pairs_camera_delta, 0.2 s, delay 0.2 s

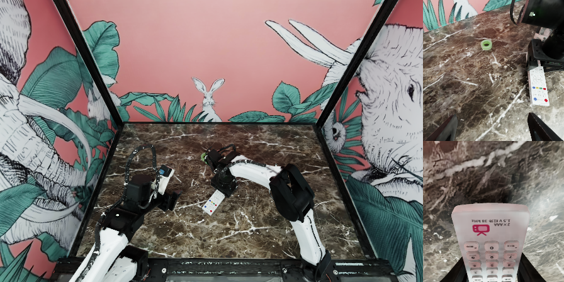R 48 223 944, -6 61 79, 79 52 -34, 48. L -151 173 792, 40 -16 90, 86 39 -32, 76. Camera 903, 0 -63 -77

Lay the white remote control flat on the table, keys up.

R: position x=+11 y=+21 z=+6 rotation rx=-2.8 ry=+3.9 rz=-2.0 grip=-42 | L: position x=+0 y=-1 z=+0 rotation rx=+0.3 ry=+0.1 rz=+0.0 grip=+1
